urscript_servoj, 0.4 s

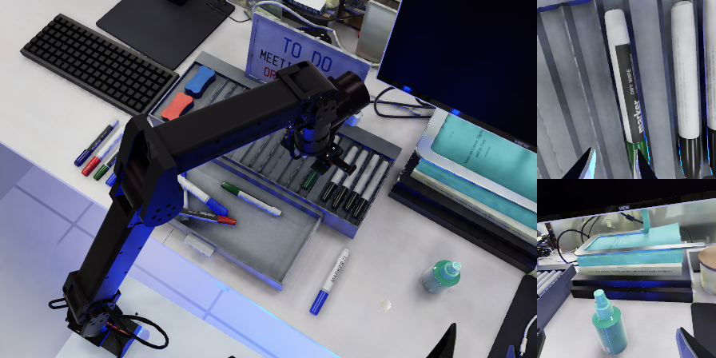R joints 12 1 1 -2 1 10, 241 -256 164, 98 19 -8, 18 -97 -17, 88. L joints -28 125 118 -72 -6 -15, 424 102 100, 15 -1 -99, -21 -98 -2, 26. Camera 25 -26 867, 38 21 -90, 48 -88 0
servoj([0.2055, 0.0108, 0.0193, -0.0334, 0.0260, 0.1708]) # right
rq_move(0) # right
servoj([-0.4829, 2.1775, 2.0536, -1.2489, -0.1019, -0.2575]) # left
rq_move(180) # left

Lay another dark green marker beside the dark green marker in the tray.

servoj([-0.4613, 2.0027, 1.8069, -1.1567, -0.0904, 0.1197]) # left
rq_move(178) # left
